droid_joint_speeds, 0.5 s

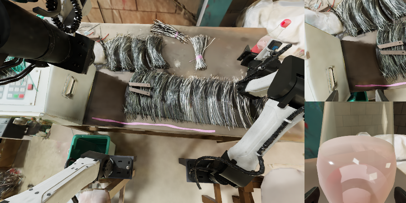R joints -28 141 70 72 -8 1, 543 -469 70, 94 -33 1, -33 -94 -1, 93. L joints -9 72 97 -82 -11 11, 270 200 323, 55 11 -83, -21 -94 -26, 46. Camera 60 16 552, 37 4 -93, 4 -100 -3

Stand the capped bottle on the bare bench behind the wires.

[-0.03, -0.31, -0.44, 0.03, -0.04, -0.02, 0.00, 0.00, 0.00, 0.00, 0.00, 0.00, 0.00, 0.51]
